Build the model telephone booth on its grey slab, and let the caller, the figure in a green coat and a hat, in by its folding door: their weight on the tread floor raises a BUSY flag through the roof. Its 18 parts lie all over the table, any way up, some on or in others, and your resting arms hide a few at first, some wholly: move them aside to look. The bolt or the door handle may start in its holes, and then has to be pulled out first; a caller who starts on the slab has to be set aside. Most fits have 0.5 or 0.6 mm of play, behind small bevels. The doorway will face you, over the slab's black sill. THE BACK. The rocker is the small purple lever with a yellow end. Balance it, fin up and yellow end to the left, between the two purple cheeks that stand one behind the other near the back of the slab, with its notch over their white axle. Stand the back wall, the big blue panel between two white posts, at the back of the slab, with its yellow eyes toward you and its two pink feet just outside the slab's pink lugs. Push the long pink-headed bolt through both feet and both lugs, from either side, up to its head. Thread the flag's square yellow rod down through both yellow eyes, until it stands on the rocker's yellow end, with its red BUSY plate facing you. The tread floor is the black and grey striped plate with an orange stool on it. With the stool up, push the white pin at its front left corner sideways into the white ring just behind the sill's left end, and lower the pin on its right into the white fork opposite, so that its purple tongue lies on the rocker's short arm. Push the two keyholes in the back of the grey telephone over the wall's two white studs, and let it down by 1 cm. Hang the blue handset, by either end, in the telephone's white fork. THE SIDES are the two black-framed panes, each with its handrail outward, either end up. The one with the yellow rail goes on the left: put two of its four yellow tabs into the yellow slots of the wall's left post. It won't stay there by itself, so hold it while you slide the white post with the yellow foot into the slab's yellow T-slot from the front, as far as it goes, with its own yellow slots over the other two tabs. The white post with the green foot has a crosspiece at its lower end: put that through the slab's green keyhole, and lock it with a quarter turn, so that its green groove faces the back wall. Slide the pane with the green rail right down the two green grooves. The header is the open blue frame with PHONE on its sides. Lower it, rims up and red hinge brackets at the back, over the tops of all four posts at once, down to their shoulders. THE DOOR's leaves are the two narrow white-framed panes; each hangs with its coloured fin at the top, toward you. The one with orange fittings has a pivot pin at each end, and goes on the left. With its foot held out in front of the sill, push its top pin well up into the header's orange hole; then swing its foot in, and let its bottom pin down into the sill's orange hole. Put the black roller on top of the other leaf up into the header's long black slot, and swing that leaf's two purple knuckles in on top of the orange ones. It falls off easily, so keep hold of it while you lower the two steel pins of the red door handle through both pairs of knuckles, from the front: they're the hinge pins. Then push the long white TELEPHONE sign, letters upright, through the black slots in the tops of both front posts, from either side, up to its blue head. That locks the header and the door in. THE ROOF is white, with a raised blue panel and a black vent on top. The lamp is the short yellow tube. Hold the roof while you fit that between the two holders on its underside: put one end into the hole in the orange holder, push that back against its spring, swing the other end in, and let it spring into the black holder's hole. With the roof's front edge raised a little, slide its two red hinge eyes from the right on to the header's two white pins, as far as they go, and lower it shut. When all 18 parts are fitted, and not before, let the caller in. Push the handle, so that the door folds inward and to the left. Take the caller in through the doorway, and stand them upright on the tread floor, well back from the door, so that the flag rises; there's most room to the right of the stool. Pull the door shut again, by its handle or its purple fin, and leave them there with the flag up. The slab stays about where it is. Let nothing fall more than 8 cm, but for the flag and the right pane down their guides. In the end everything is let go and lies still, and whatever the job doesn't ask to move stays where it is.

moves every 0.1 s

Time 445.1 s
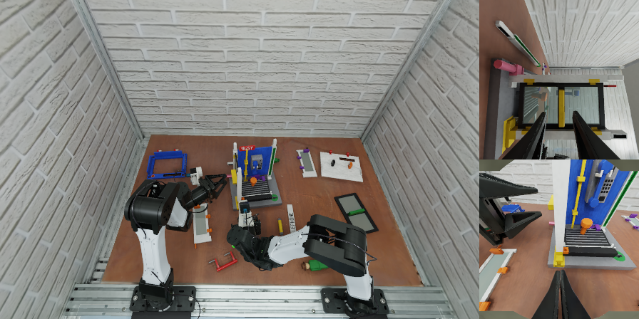C551 R506707355483534592598499518000 L490692383578501563500400501037

L500497500
hold
hold
hold
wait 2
R515498495495502494500 L495508497500503508500
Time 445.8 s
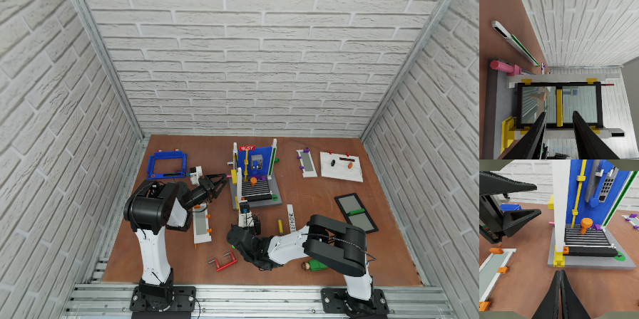C551 R507707355483535592598498518000 L490692382578500562501400500037

R529496491491503487500 L490515493501506516500
R528494492491503488500 L490514493500505514500
R532481493491503490500 L491513494501506514500
R535477493491504491500 L492514496501506514500
R541473492489504490500 L489511498503506515500
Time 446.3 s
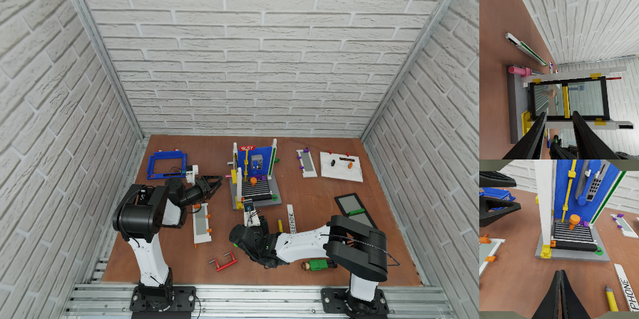C551 R515703352490545589598487517000 L485693381580511559518402494037

R537477494491504491500 L491505500504505512500
R538477497491504492500 L493503505506505512500
R538476499491504493500 L495504508506506513500
R541469502490504495500 L494503512508506514500
R530472502493504498500 L495502509506504511500
